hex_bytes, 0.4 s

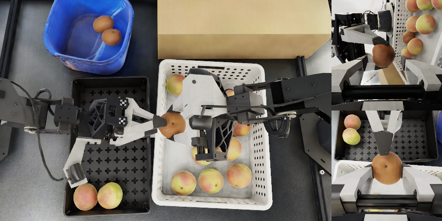R 24 509 120, -71 70 -2, -3 0 100, 42. L -7 503 114, 96 26 -2, -26 96 0, 60. Camera 691, 2 96 28, 100 -2 0

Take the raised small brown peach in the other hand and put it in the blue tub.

8008008007FF80080A6D68077FF903800800800000
